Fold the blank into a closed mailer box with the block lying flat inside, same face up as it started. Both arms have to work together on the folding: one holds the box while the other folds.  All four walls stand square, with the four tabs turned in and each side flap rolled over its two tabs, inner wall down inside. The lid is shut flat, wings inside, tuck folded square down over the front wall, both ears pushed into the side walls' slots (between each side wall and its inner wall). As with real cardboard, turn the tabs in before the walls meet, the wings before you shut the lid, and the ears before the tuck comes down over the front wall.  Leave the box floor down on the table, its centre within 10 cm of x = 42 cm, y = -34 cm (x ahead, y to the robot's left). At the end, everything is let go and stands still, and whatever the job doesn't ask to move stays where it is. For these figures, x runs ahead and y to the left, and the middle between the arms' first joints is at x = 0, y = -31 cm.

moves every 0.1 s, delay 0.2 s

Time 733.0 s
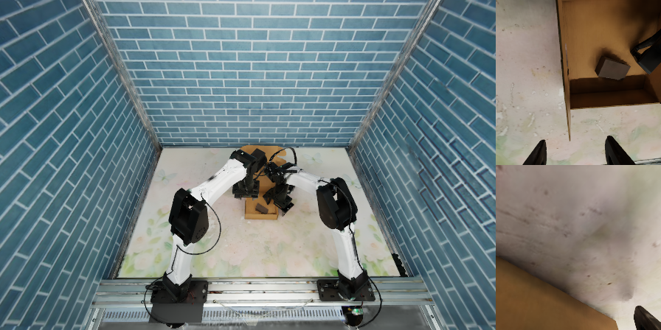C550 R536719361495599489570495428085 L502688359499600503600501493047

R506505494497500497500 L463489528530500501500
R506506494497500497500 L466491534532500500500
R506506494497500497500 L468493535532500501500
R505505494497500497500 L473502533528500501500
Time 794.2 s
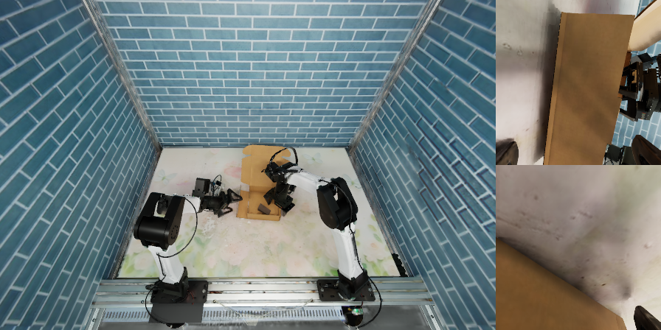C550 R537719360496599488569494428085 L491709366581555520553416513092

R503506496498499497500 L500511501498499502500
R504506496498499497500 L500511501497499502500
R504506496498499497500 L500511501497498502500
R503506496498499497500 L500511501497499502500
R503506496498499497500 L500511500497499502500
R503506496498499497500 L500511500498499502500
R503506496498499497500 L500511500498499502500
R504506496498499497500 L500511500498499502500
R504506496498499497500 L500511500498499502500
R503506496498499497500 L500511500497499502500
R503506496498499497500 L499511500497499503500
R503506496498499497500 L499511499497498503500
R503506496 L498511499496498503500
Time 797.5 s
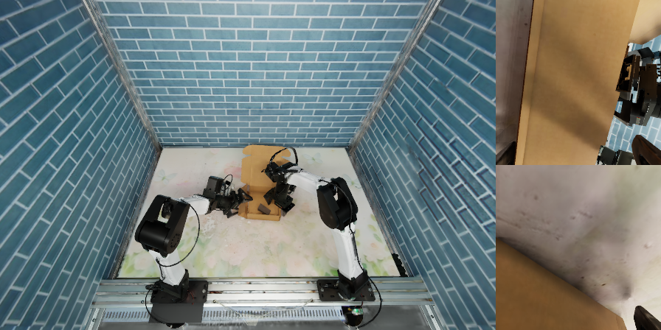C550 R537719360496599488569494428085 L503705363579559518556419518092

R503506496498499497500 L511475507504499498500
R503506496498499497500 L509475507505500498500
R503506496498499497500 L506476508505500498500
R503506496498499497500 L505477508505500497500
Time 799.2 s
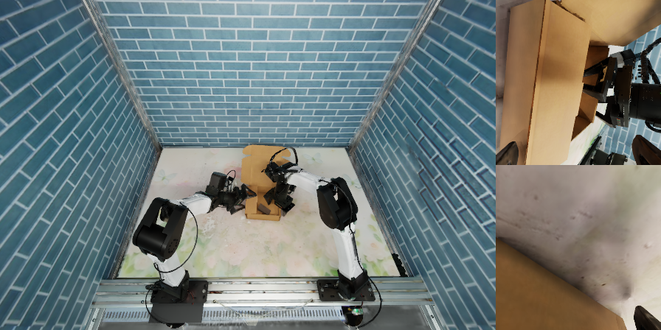C550 R537719360496599488569494428085 L506698365579557521555418515092

R503506496
R504506496498499497500 L493498501500501501500
R503506496498499497500 L486495502
R504506496498499497500 L485494502503502507500
R504506496498499497500 L486495501505502513500
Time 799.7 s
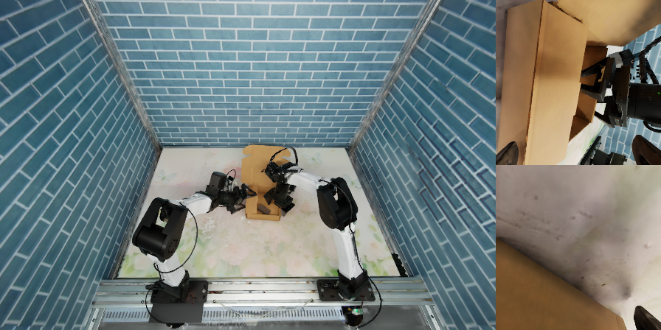C550 R537719360496599488569494428085 L506698365579558520556418515092

R503506496498499497500 L490498500507502519500
R503506496498499497500 L490503500508501524500
R503506496498499497500 L490508498508501527500
R504506496498499497500 L488510498507500529500
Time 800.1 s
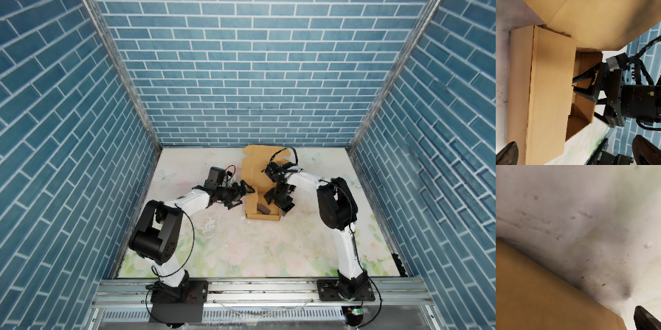C550 R537719360496599488569494428085 L504693367573564524565424508092

R503506496498499497500 L486510500508499530500
R503506496498499497500 L484509501508499530500
R504506496498499497500 L483508502509499530500
R503506496498499498500 L482507503509498530500
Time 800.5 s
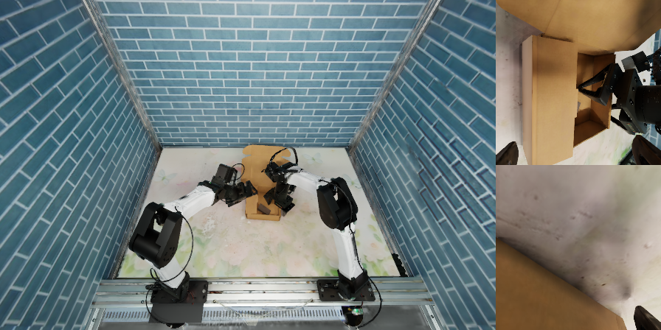C550 R537719360496599488569494428085 L505694367556577529581441500092

R503506496498499497500 L482507503509498531500
R503506496498499497500 L482507503509498531500
R503506496498499497500 L481509504509498531500
R503506496498499498500 L480512504508498532500
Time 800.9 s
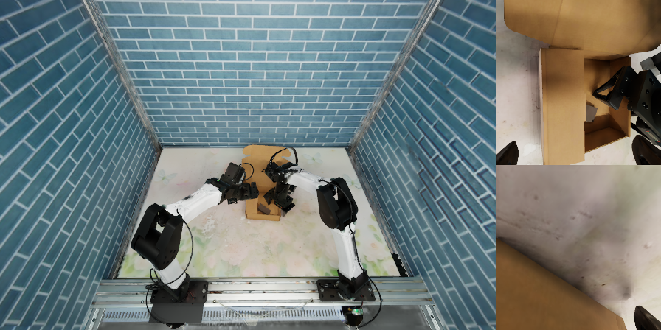C550 R537719360496599488569494428085 L505692368537584538592462493092

R503506496498499497500 L480515504507498532500
R503506496498499497500 L480517504506497532500
R503506496498499498500 L483520503504497527500
R503506496498499497500 L485521502502497521500
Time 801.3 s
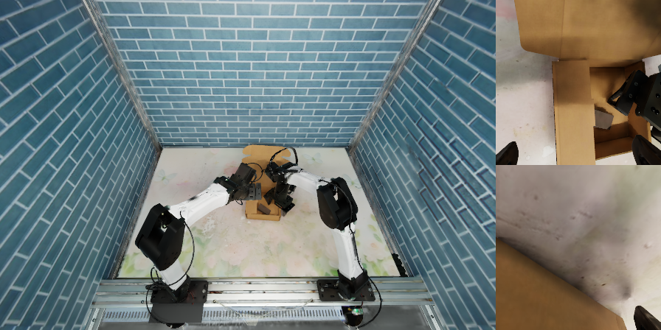C550 R537719360496599488569494428085 L505691369518586548598485490092

R503506496498499497500 L487521502500498516500
R503506496498499497500 L489521502500498513500
R504506496498499497500 L492519501499498511500
R503506496498499497500 L492517501499499509500
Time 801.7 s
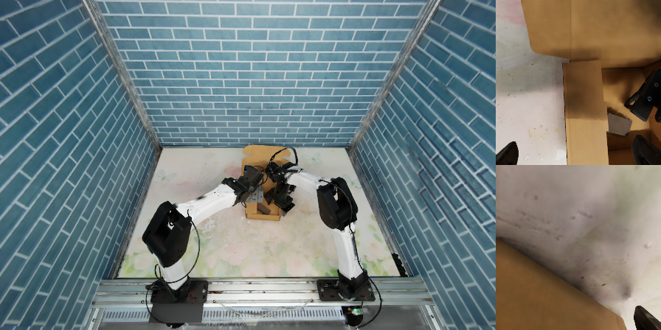C550 R537719360496599488569494428085 L505694369507586551600498490092

R503506496498499497500 L492515501499499508500
R503506496498499497500 L491514502499498507500
R503506496498499497500 L491514502499498507500
R504506496 L491514501499499507500
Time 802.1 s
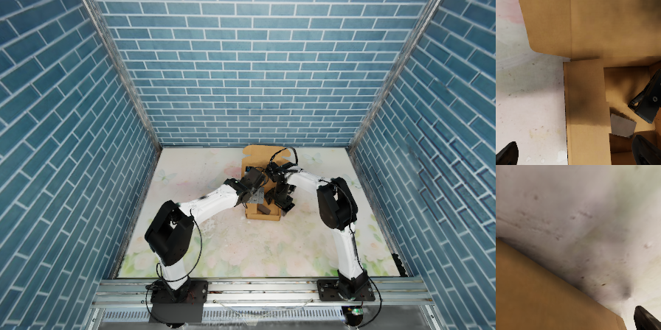C550 R537719360496599488569494428085 L505695369506586551600499490092

R504506496498499497500 L491514501499499507500
R503506496498499497500 L492514501499499507500
R503506496498499497500 L492514501499499507500
R503506496498499497500 L492514501499499507500
R504506496498499497500 L492514501498499507500
R504506496498499497500 L492514501498499507500
R503506496498499497500 L493512500498499506500
R503506496498499497500 L493509500499499505500
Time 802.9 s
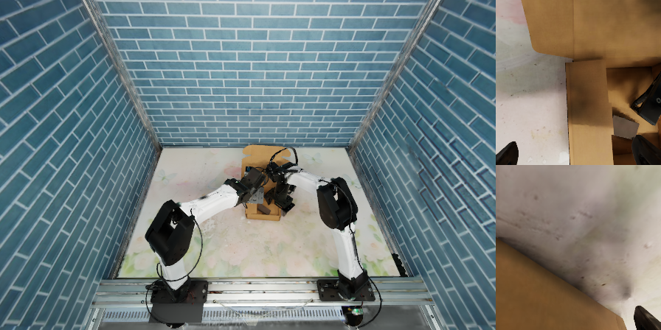C550 R537719360496599488569494428085 L504696369504586551600501491092

R503506496498499497500 L493508500499499505500
R503506496498499498500 L493508500499499505500
R503506496498499497500 L494508500499499504500
R503506496498499497500 L494508500499499504500
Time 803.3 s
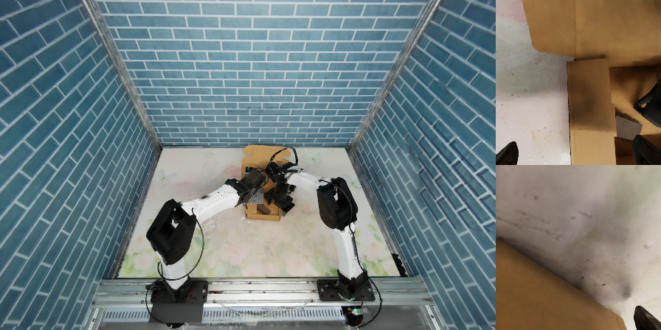C550 R537719360496599488569494428085 L504696369503586551600502491092

R503506496498499497500 L494508500499499504500
R504506496498499497500 L494508500499499504500
R503506496498499498500 L494508500499499504500
R503506496498499497500 L494508500499499504500
R503506496498499497500 L494508499499500504500
R503506496498499497500 L495507499498500503500
R503506496 L496505499499500503500
R503506496498499497500 L496504498
R503506496498499497500 L496504498
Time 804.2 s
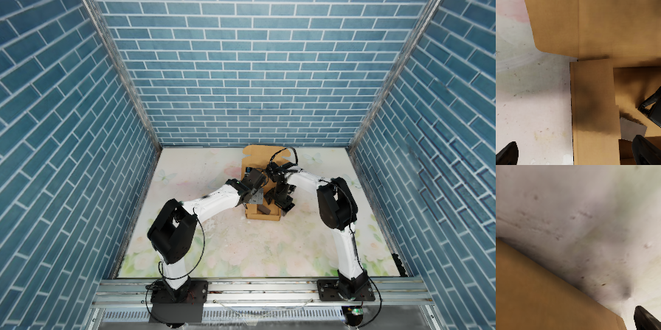C550 R537719360496599488569494428085 L504697370502586551600503491092

R504506496498499497500 L497504498
R504506496498499497500 L497504498
R503506496498499497500 L497504498498500502460
R503506496498499498500 L497504498498500501460
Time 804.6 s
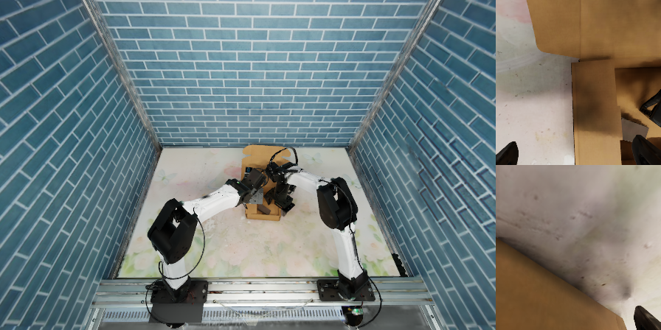C550 R537719360496599488569494428085 L503697370501586552600504492092

R503506496498499497500 L498504498498500501475
R503506496498499497500 L498503498499500501495
R503506496498499497500 L498503498
R504506496498499497500 L498503498
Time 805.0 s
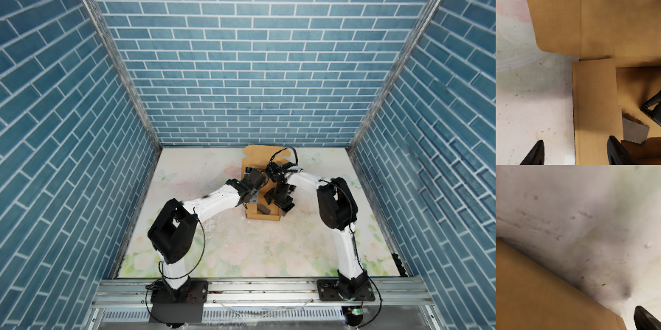C550 R537719360496599488569494428085 L503697370501586551600504492048

R504506496498499497500 L498503498
R503506496498499497500 L498503498
R503506496498499497500 L500511501
R503506496498499497500 L501519503500500501500
R504506496498499497500 L502525507501500501500
R503506496498499497500 L503526509503500500500
R503506496498499497500 L503522512504500500500
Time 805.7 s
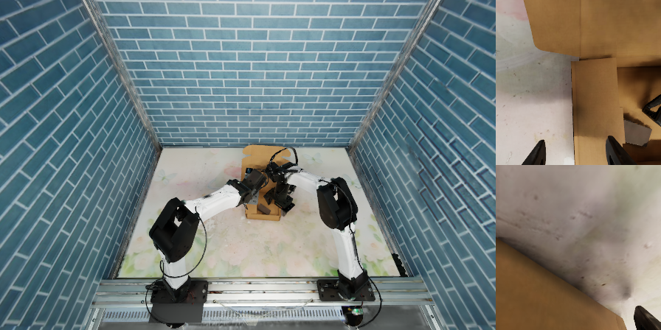C550 R537719360496599488569494428085 L504702370499586551600505492048

R503506496498499497500 L503518514505500499500
R503506496498499497500 L502516516505500498500
R503506496498499497500 L501516515505500499500
R503506496 L500512511504500499500
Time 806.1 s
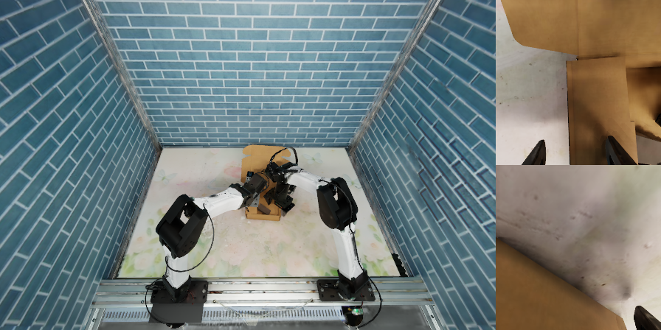C550 R537719360496599488569494428085 L505708373500585553599505491048

R504506496498499497500 L497511509503499499500
R504506496498499497500 L496511508
R503506496 L495512507
R503506496498499498500 L495511505
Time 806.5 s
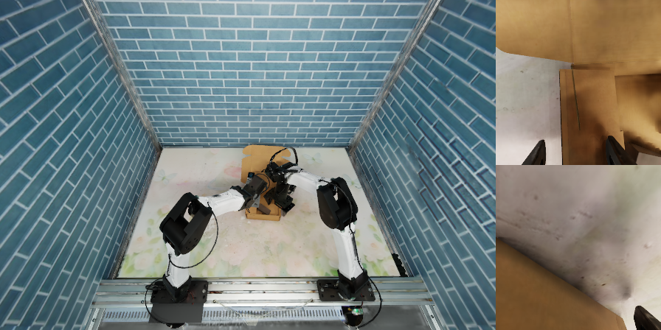C550 R537719360496599488569494428085 L506711375501583555599505491048

R503506496498499497500 L495511503
R503506496498499497500 L495510503
R503506496498499497500 L494512502
R503506496498499498500 L494513502
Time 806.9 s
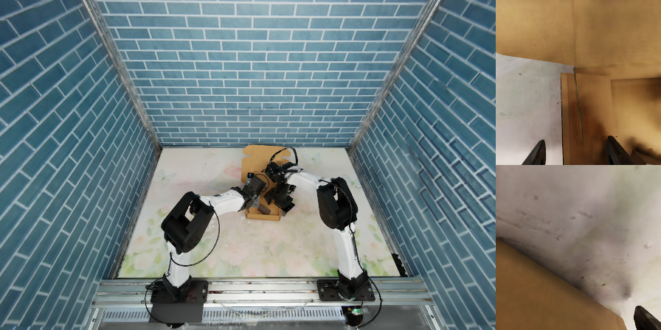C550 R537719360496599488569494428085 L505713376501583556600504491048

R503506496498499498500 L495511501
R503506496498499497500 L496508502
R503506496498499497500 L496505501
R503506496498499497500 L496505501
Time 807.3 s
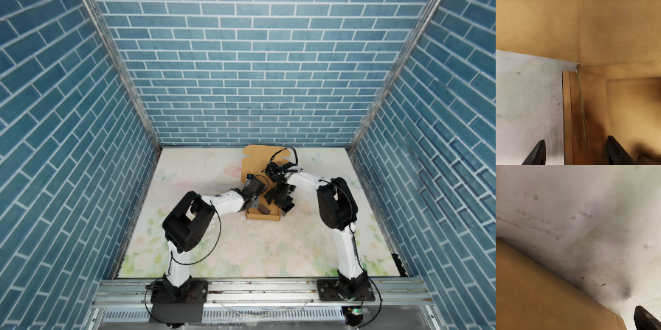C550 R537719360496599488569494428085 L505715376501583556600505492048

R503506496498499497500 L496505501
R503506496498499497500 L496504501
R503506496498499497500 L496504501
R503506496498499497500 L496505501
R503506496498499497500 L496505501
R503506496 L496505501
R503506496498499497500 L496505501
R503506496498499497500 L496505501
R504506496498499497500 L496504501
R503506496498499497500 L497503500
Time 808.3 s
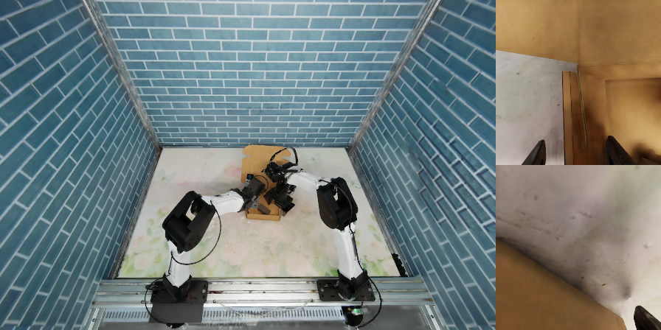C550 R537719360496599488569494428085 L504715376501583556600505492048

R504506496498499497500
R504506496498499497500
R503506496498499497500
R503506496498499497500 L502500500500501500460
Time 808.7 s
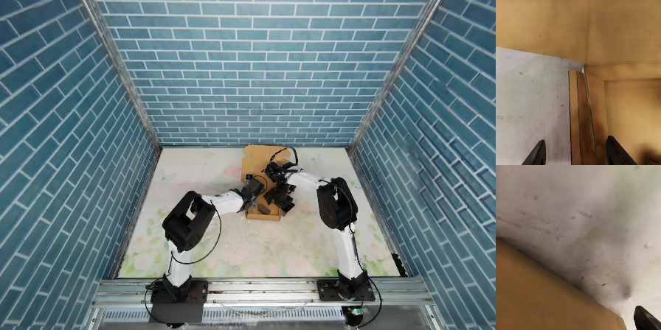C550 R537719360496599488569494428085 L504716376500583556600505492048

R503506496498499497500 L503499500500501500460
R504506496498499497500 L505499499500500500481
R504506496 L507499499
R503506496 L508499499
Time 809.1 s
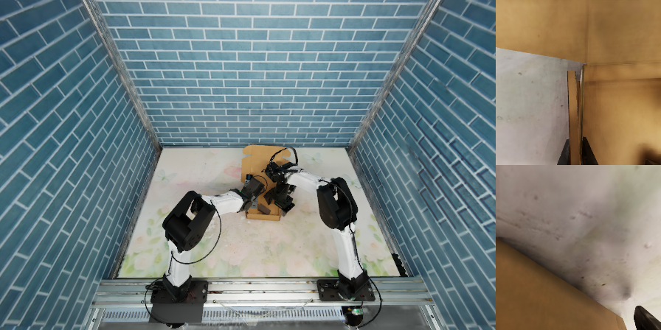C550 R537719360496599488569494428085 L504716376500583556600505492007

R503506496498499497500 L508497500
R503506496498499497500 L507497500
R503506496498499497500 L507497500
R503506496498499497500 L507496500
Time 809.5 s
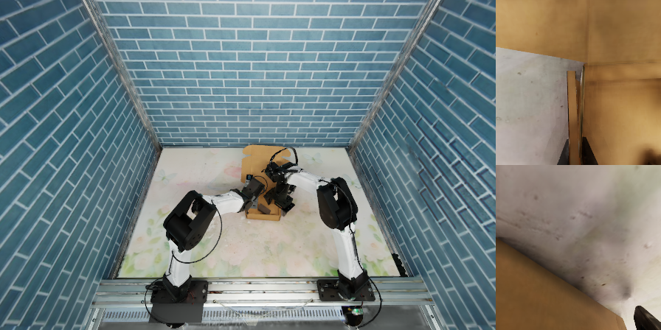C550 R537719360496599488569494428085 L504717376500583556600506492007

R503506496498499497500 L507496500
R504506496498499497500 L507496499
R504506496498499497500 L507496499
R503506496498499497500 L507496499
R503506496498499498500 L507496499
R503506496498499497500 L507496499
R503506496498499497500 L506496499
R503506496498499497500 L505496500
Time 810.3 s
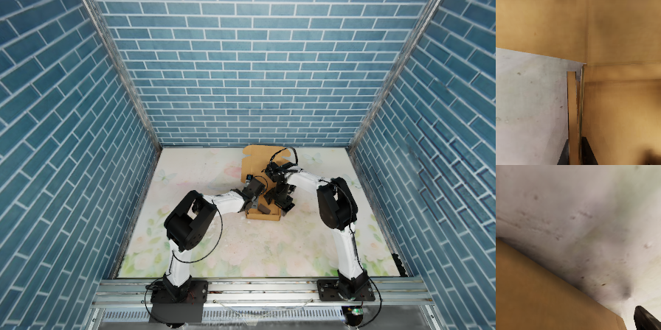C550 R537719360496599488569494428085 L505717376499583556600506492007

R504506496498499497500 L503497501
R504506496498499497500 L502497501
R503506496498499497500 L502498502
R503506496498499498500 L502498502
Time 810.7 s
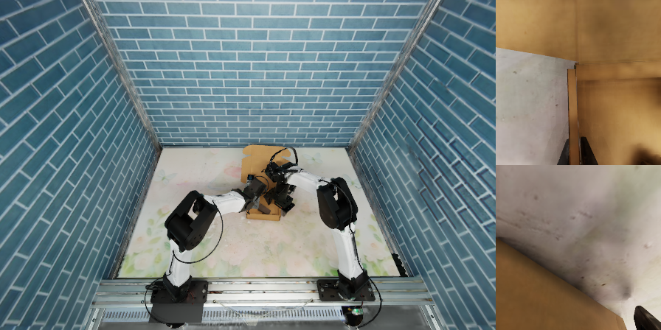C550 R537719360496599488569494428085 L505716376499583556600506492007

R503506496498499497500 L502498502
R503506496498499497500 L502497501
R503506496498499497500 L502497501
R503506496498499497500 L502497501
R503506496498499497500 L502497501
R504506496498499497500 L502498501
R504506496498499497500 L502498502
R504506496498499497500 L501498501
R503506496498499497500 L501498501
R503506496498499497500 L501498501
R503506496498499497500 L501498501
R503506496 L501498501
R504506496498499497500 L499494498501501500534
R504506496498499497500 L496489494501501499534
R503506496498499497500 L491480488501500499517
R503506496 L485472482
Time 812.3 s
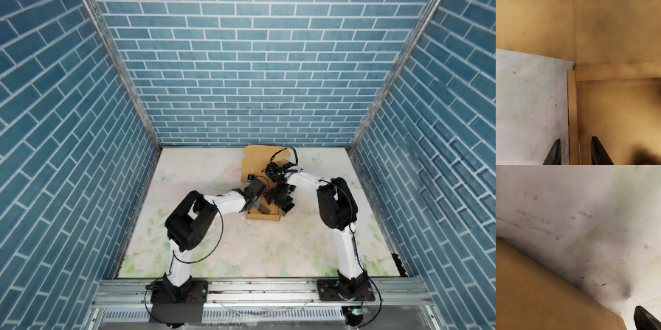C550 R537719360496599488569494428085 L505716376500583555600506492041

R503506496498499497500 L480463475
R504506496498499497500 L477460473
R504506496498499497500 L481473479
R503506496498499497500 L485488485
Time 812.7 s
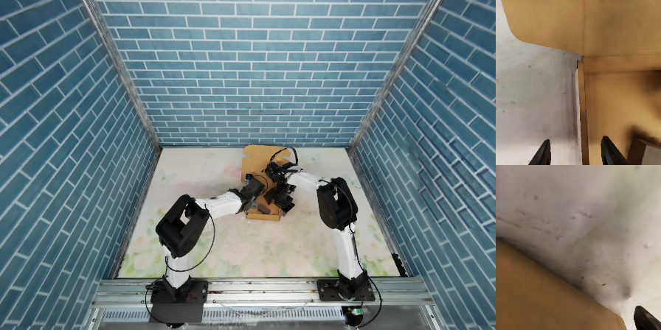C550 R537719360496599488569494428085 L502707371501582557600504492041

R503506496498499497500 L489501490498500503500
R503506496498499497500 L490506491497500503500
R504506496498499497500 L492504492
R504506496498499497500 L493503493
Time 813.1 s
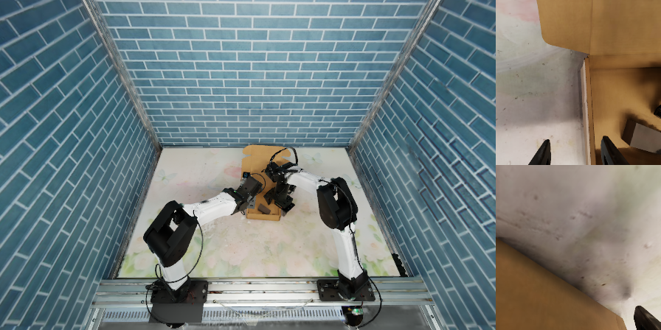C550 R537719360496599488569494428085 L501703369501582557600504492041

R503506496498499497500 L493503494
R503506496498499497500 L493502494
R504506496498499497500 L493502495
R503506496498499497500 L493502495
